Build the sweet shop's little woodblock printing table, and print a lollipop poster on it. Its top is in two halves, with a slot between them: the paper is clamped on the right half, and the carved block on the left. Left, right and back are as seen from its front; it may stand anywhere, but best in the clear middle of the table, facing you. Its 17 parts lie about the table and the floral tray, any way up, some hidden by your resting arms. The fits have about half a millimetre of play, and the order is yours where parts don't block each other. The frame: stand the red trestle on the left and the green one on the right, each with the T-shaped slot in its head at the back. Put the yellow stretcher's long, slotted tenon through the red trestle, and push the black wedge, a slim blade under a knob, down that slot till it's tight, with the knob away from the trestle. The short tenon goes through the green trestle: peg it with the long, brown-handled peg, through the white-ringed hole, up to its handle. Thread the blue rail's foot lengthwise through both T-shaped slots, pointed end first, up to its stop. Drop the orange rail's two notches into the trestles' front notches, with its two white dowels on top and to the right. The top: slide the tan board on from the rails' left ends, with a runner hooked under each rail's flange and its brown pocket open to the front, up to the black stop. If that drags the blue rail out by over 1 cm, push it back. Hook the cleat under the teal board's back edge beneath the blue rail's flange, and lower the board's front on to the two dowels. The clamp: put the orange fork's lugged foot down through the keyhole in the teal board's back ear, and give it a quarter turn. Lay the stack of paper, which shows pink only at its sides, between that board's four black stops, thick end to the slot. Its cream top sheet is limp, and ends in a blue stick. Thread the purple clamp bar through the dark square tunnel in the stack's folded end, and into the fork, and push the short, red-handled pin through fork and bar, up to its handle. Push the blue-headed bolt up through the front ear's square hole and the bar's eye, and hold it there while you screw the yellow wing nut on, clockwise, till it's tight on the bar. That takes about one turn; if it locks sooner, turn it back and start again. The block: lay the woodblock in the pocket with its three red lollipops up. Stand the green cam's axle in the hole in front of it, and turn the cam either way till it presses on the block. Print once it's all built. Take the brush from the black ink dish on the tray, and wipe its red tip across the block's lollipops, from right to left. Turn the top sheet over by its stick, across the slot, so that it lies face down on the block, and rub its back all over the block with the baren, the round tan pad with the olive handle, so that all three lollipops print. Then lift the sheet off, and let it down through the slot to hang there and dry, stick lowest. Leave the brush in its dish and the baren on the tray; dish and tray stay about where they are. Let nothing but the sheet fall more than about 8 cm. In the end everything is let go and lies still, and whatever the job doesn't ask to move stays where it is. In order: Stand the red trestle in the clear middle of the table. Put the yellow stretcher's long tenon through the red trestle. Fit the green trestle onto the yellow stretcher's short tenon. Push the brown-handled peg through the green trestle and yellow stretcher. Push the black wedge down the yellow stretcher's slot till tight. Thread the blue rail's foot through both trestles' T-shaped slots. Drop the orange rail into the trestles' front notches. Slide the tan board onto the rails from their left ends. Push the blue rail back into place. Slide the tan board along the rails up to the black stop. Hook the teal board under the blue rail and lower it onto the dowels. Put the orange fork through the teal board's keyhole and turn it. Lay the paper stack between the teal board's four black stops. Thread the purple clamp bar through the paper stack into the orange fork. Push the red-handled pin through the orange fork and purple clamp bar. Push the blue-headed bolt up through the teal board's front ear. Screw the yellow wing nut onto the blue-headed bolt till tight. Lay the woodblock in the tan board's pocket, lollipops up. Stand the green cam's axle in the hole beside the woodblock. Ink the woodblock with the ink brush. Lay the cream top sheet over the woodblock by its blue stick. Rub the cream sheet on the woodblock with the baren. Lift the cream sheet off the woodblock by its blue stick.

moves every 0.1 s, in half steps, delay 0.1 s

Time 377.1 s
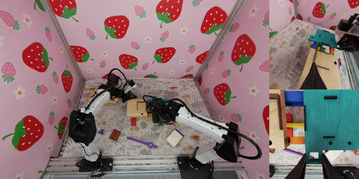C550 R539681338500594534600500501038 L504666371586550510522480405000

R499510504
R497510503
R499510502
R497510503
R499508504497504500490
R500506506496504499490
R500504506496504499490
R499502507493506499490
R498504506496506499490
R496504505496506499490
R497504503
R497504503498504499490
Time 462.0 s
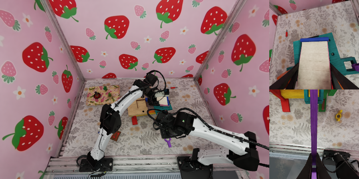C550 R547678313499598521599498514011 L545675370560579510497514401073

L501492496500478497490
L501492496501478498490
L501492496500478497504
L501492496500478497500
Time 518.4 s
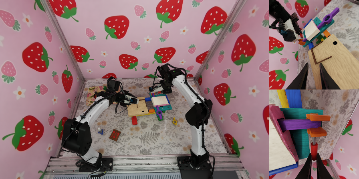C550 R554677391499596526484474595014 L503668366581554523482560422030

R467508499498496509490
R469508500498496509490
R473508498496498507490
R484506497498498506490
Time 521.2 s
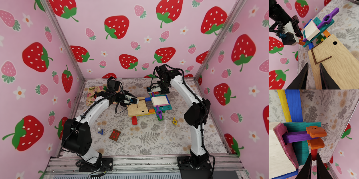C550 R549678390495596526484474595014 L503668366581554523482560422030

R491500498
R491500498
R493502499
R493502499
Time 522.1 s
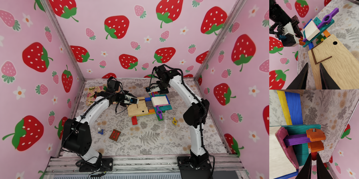C550 R547678390495596526483473595014 L503668366581554523482560422030

R507500501
R507500501
R507500501
R507500501497500500514
R507500501497500500509
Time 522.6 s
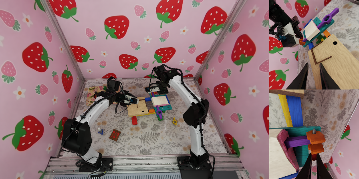C550 R547678390494597526483474595015 L503668366581554523482560422030

R507500501500500500507
R505492507
R504492508
R504492508
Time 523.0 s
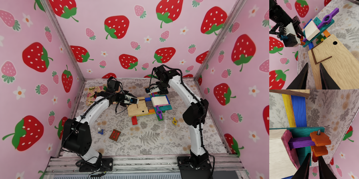C550 R547679389495597523482477595022 L503668366581554523482560422030

R502492507
R502492507
R502492507
R502492507
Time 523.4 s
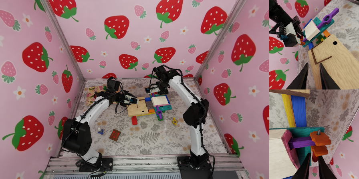C550 R547679389494597523482476595022 L503668366581554523482560422030

R502492507
R503494505
R502494504
R502494504
R502494504
R502494504
R502494504
R502494504
R502494504
R502494504
R502494504
R499496502
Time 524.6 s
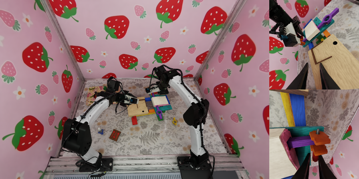C550 R548679390495597524482475595022 L503668366581554523482560422030

R497496500
R497496500
R497496497
R497496497
R498496499
R498496499
R498496499
R497496497
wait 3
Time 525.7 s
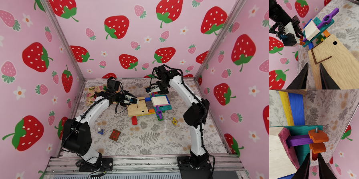C550 R548678390495597525482475595022 L503668366581554523482560422030

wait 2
R500486497 L472492502499492502500
R501470493 L444482505496486502500
R502456488 L420472505496480502500
R503458484496502499500 L408474501496480502500
R505470481491504498500 L409478494496480505500
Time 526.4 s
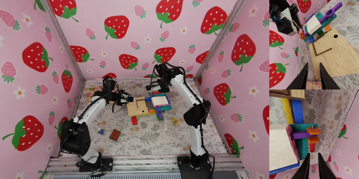C550 R548670390493595529483470594022 L493666369577556530489558419030

R507482480487504497500 L410490489493482505500
R505512481484504494500 L442496485495490503500
R510530482481514497500 L442504482492490504500
R514536486482524500500 L436508477490488502500
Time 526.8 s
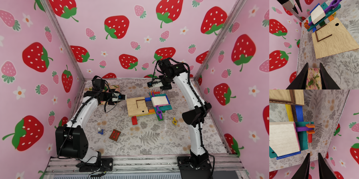C550 R548662388492595530484469594022 L481666369573558536496556417030

R516528490485534506500 L418512476487482502500
R511518493489526504500 L441510477492486501500
R514510493492530506500 L446512471490488502500
R516502493495532509500 L442518467489488501500
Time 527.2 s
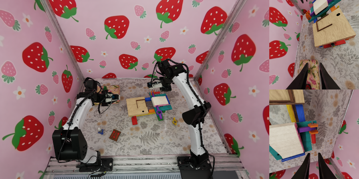C550 R549665387494596527495473596022 L469667368568561540504552415030

R519498493495538509500 L425522465486482501500
R514496499498530509500 L444516471489486501500
R513494500499530510500 L450516463487488500526
R515494497499532510500 L447520458487488500526
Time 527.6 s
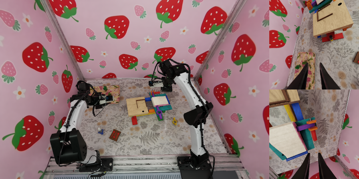C550 R552665385495597526510475596022 L459670366563564543512548413042

R517494496498536512500 L431526452484482500514
R511494499499530510500 L450520460487486500500
R510496501499530510540 L458520454488488498500
R511500499498532512540 L454524449487486497500
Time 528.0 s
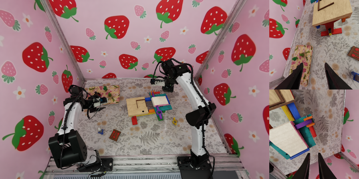C550 R554663384495596526524475594041 L448673362559567546520543412056

R515500497498536512539 L440530441483480496500
R511498499499530510519 L458520454487486497500
R511496499499530510509 L466522448485488496500
R511498499498532512500 L465526439484486494500
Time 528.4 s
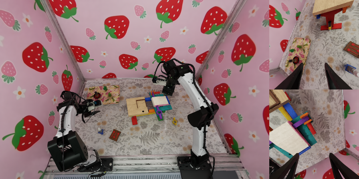C550 R556663383495596526537477590079 L439677356554569548530538412056

R515500497498538512500 L454532427481480492500
R513500500499530510500 L470524443485486493500
R511500499499530510500 L478526439486486491500
R513498500500534513500 L479528432485484490500
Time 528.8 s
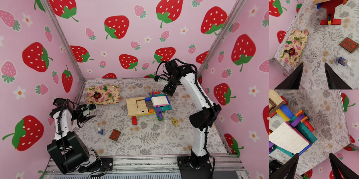C550 R559662382496596526550479584079 L431681349550571549541531414056

R515500497498536512500 L473532423482480487500
R518500497498540514500 L479534419483478483500
R518500494498544514500 L488538414483478480500
R514500496500540513500 L499534421484480481500
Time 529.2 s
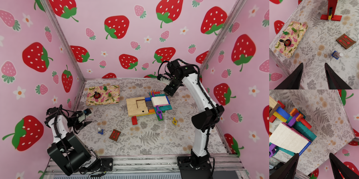C550 R562662380496597526564483575079 L423688338547572552555522420056

R515500497500542513500 L510534422487480478500
R517502496498544514500 L518536423489478475500
R515504497498540512500 L521534431491480477500
R515504497498540512500 L538540443495484475500
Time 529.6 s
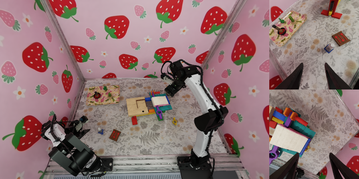C550 R565662378496597525578487561079 L422695327545571554568512428056

R515504497500540513500 L550546453499488476500
R515504497498540512500 L556548458501490474500
R519504495498546514500 L551530483503494484500
R519504493498550514500 L547512506502500491500
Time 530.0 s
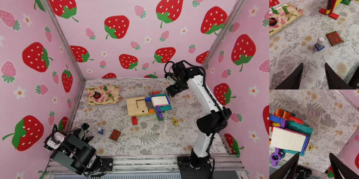C550 R568661376497597525588491546079 L428703320549568555574502432056

R523508488497556516500 L547502519
R523508488497558516500 L550500521498500493500
R522510490499560517500 L537500512498496490500
R521512491497560516500 L523498507496494489500
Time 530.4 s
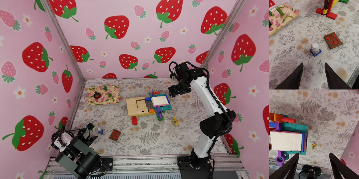C550 R572662373497597524597497522079 L434704322549569553571504429056

R521514491497560516500 L513498503498492487500
R519516493498560514500 L514498499499496489500
R521518491498560514500 L515496497499496489500
R519518490498560514500 L517496496499498489500
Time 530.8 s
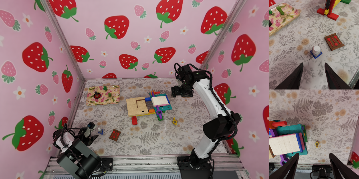C550 R575665369498598522600503495079 L434704323548569554573503431056

R521518491498560514500 L514496496499498492500
R519520490498560514500 L511496496498500493500
R519524490498560514500 L509498495
R518526491498562514500 L507498498
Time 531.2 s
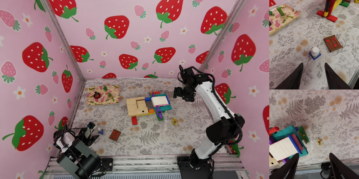C550 R578667366497598521594509468079 L435704323550567555573501432056

R518528491497562513500 L504500498
R516528493497562513500
R516532490497560513500
R515532489498560512500
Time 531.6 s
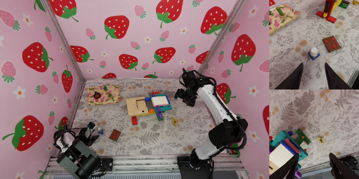C550 R581671362497598519581513443079 L436704323551567554573500432056

R515534489498560512500
R513534490498562512500
R515538489497562510500
R515540489497562510500
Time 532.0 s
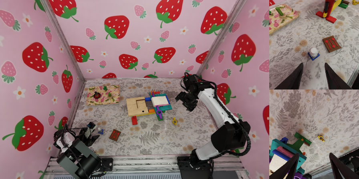C550 R582676358497599517562515423079 L436704323551567554573500432056

R513544488497562510500
R513544488497562510500
R510548488497562510500
R509550486495562509500
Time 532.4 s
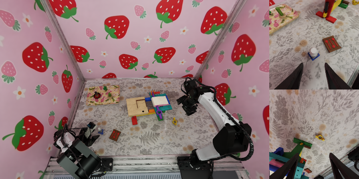C550 R584683354497599515537515408079 L436704323551567554573500432056

R507552485495560509500
R509554484495562509500
R509556484495562509500
R507558482495562509500
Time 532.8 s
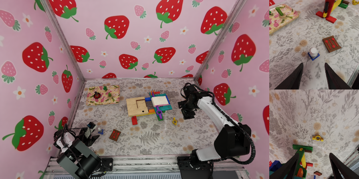C550 R585691350497599512510512401079 L436704323551567554573500432056

R496556489493544505500
R488552495492526501500
R487534502494512498500
R485536503491502495500
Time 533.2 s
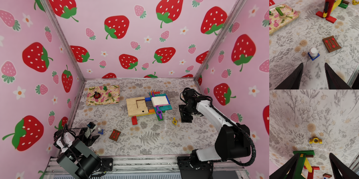C550 R584697349496599511493511401079 L436704323551567554573500432056

R484540500487496494500
R485542496485492493500
R491534495485494493500
R494530495488494493500
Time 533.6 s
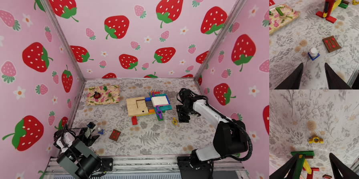C550 R581701349496600508497508400079 L436704323551567554573500432056

R495528496489494491500
R494528498489492491500
R494530498489492491500
R496530499489492491500
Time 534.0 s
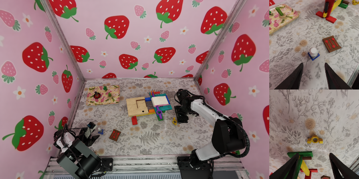C550 R579703349496600505499505400079 L436704323551567554573500432056

R498524499491492492500
R503520500492494491500
R506514500494496492500
R506514500494496492500
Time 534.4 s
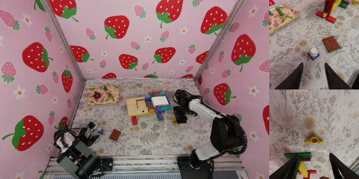C550 R578704349497600503501503400079 L436704323551567554573500432056

R504514501494496492500
R506514500494496492500
R504510501495498493500
R504502501
